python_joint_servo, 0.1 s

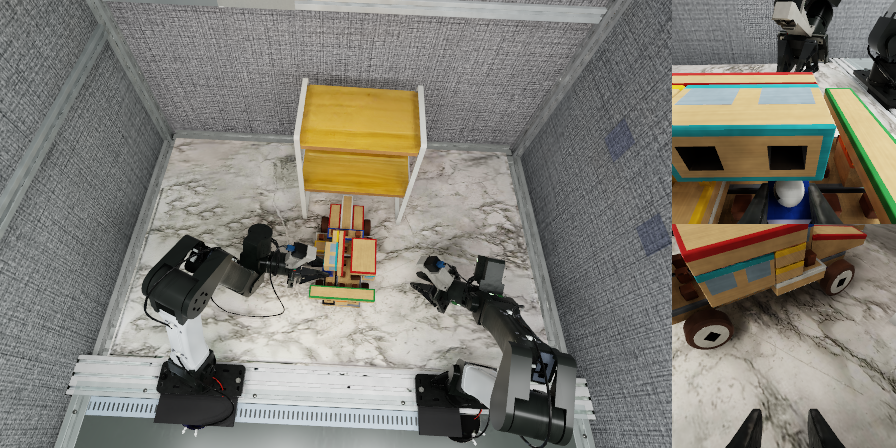R joints -10 72 22 -10 -52 -54, 251 -213 73, 43 72 -54, 86 -51 0, 31. L joints -23 110 33 55 67 21, 263 24 91, -3 -99 -15, -100 3 0, 24. Camera -91 0 981, 48 0 -88, 4 -100 2
right.servo_j([-0.171, 1.260, 0.392, -0.181, -0.912, -0.942])
right.gripper.move(0.031)
left.servo_j([-0.397, 1.928, 0.574, 0.958, 1.176, 0.363])
left.gripper.move(0.024)

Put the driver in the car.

right.gripper.move(0.030)
left.servo_j([-0.397, 1.929, 0.574, 0.958, 1.176, 0.363])
left.gripper.move(0.000)
